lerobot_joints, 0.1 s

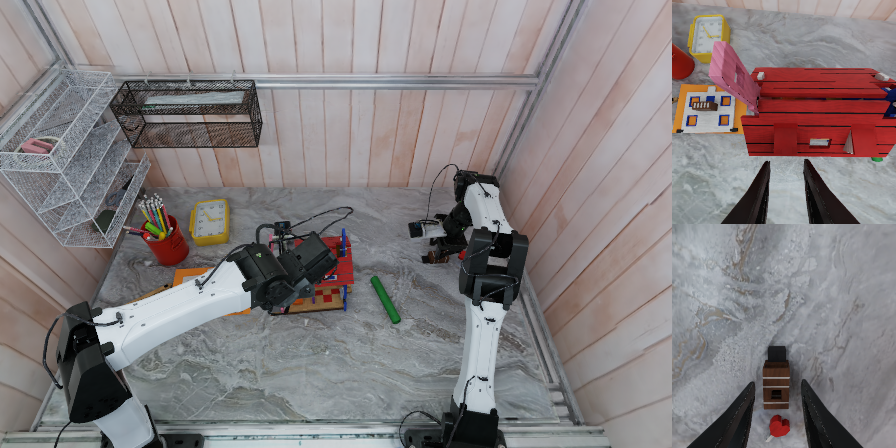R joints -9 143 128 -79 -14 -105, 466 -346 48, -1 26 -97, 100 7 1, 45. L joints -55 100 91 -62 -31 -56, 286 30 199, 59 5 -81, 10 -100 1, 35. Camera -124 -62 877, 64 -1 -77, -1 -100 0
{"right_j1.pos": -9.2, "right_j2.pos": 142.5, "right_j3.pos": 127.9, "right_j4.pos": -79.2, "right_j5.pos": -14.2, "right_j6.pos": -105.3, "right_grip.pos": 48, "left_j1.pos": -55.0, "left_j2.pos": 100.3, "left_j3.pos": 91.3, "left_j4.pos": -62.1, "left_j5.pos": -30.5, "left_j6.pos": -56.4, "left_grip.pos": 37}

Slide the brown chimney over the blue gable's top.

{"right_j1.pos": -8.7, "right_j2.pos": 141.7, "right_j3.pos": 123.2, "right_j4.pos": -73.9, "right_j5.pos": -14.3, "right_j6.pos": -104.7, "right_grip.pos": 48, "left_j1.pos": -55.0, "left_j2.pos": 100.3, "left_j3.pos": 91.3, "left_j4.pos": -62.1, "left_j5.pos": -30.5, "left_j6.pos": -56.4, "left_grip.pos": 37}
